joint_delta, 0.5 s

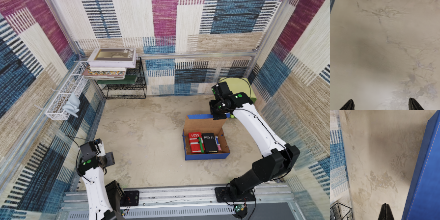R joints 17 91 97 -68 8 101, 367 -221 255, 47 1 -88, -88 -7 -47, 0. L joints 31 45 34 -52 6 12, 178 388 104, 43 14 -89, 30 -95 0, 61. Camera -109 46 883, 63 0 -78, -3 -100 -3

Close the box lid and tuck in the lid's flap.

R552369375470533540500 L500500500500500500499
